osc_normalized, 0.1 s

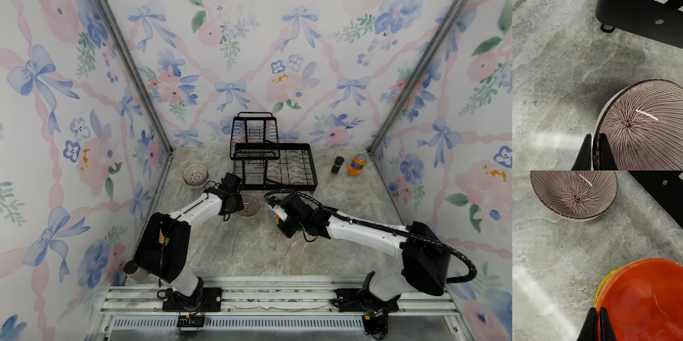R 252 -16 107, 42 35 -84, 74 -67 8, 4. L 336 179 73, 40 -10 -91, 17 -97 18, 5. Camera -119 83 882, 63 0 -78, 0 -100 0

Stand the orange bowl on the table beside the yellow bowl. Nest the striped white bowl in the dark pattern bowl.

[0.037, 0.142, 0.026, -0.032, 0.001, 0.005, 1.00, 0.007, 0.159, 0.059, -0.003, -0.007, 0.015, 1.00]
